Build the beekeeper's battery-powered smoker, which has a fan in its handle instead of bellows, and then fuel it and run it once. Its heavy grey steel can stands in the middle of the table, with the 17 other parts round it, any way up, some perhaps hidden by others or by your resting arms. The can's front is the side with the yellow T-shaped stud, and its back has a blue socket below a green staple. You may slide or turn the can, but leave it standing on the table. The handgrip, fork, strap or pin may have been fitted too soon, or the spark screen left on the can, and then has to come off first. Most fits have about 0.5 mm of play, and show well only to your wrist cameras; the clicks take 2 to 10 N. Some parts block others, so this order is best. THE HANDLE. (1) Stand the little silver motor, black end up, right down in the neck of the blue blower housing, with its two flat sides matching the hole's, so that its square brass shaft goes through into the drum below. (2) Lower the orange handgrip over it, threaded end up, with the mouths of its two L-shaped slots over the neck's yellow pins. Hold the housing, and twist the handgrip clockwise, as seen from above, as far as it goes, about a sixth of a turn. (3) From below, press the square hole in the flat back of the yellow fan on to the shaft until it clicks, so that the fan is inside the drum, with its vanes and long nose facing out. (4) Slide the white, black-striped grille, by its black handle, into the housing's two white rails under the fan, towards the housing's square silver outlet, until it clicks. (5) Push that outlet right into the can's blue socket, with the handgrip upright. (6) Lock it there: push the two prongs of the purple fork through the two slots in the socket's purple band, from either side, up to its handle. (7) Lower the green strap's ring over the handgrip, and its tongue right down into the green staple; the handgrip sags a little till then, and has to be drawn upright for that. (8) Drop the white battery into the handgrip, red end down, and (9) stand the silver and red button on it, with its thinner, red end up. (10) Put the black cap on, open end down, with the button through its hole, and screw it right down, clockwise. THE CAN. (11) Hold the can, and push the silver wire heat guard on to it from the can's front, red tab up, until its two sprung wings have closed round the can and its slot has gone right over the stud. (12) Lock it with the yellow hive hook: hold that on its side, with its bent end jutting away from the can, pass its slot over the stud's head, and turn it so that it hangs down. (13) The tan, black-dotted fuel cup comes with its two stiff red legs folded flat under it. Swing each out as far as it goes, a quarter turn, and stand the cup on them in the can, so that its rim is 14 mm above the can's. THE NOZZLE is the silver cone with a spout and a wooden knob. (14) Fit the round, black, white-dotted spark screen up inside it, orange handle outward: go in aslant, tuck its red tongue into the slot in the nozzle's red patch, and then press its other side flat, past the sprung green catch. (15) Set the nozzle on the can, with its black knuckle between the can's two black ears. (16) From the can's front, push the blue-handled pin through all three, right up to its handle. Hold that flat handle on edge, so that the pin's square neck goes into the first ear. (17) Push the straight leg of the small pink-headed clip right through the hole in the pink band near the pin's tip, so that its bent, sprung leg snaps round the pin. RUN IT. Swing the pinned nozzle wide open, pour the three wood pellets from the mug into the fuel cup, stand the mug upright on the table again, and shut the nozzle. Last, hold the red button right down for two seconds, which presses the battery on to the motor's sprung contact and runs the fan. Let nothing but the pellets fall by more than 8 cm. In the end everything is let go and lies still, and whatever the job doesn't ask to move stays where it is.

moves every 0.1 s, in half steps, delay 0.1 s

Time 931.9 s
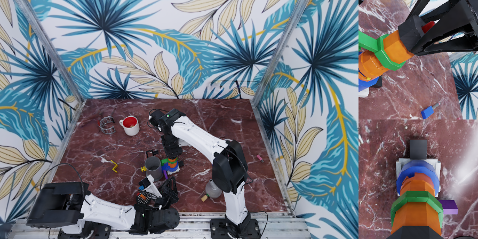C551 R494686347498600498533499406042 L495684320529520594556417501023

hold
hold
hold
hold
R503500500499500498519
R502500499499500498519
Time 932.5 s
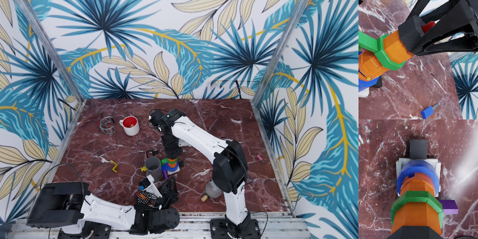C551 R494686347497600498533499405043 L495684320529520594556417501023

R502500499499500498515
hold
hold
hold
hold
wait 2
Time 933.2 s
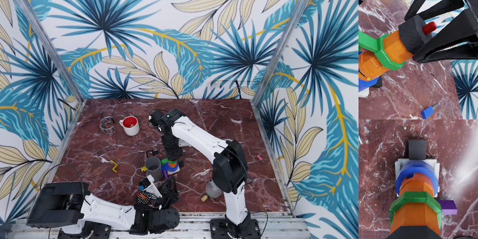C551 R494686346498600498533499405059 L495684320529520594556417501023

hold
hold
hold
R497500503501464502500
R497500503503428500500
R497500503503398500500
